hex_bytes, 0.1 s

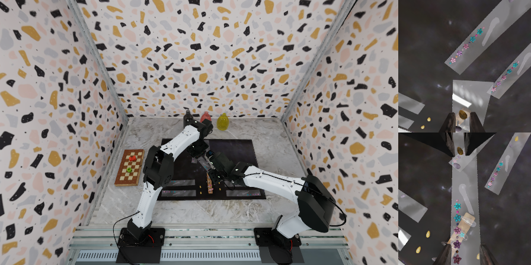R 77 777 394, -33 82 47, 82 0 57, 31. L 1 782 490, 1 100 2, 77 -2 63, 15. Camera 878, 1 76 65, 100 -1 0

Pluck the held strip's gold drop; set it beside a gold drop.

800800800800800800C7A7F88017FE80280D7EFFD3
